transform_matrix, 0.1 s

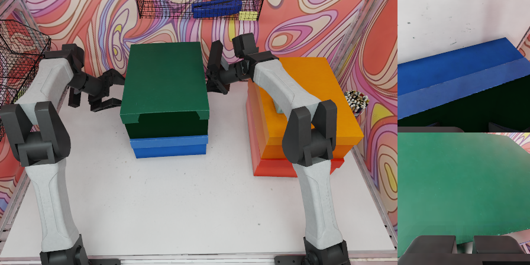R 532 -40 160, 25 81 -53, 97 -18 18, 0. L 514 227 163, 29 -56 -78, 94 4 33, 72. Camera -110 3 768, 60 -1 -80, -2 -100 1
right matrix: -0.051 0.967 0.251 0.532 0.554 -0.182 0.812 -0.040 0.831 0.180 -0.527 0.160; gripper: 0.000
left matrix: 0.153 0.944 0.291 0.514 0.831 0.036 -0.555 0.227 -0.535 0.327 -0.779 0.163; gripper: 0.072

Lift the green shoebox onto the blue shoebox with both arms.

right matrix: -0.037 0.970 0.238 0.524 0.554 -0.178 0.813 -0.051 0.832 0.162 -0.531 0.163
left matrix: 0.152 0.953 0.260 0.516 0.837 0.016 -0.547 0.232 -0.526 0.301 -0.795 0.143; gripper: 0.073
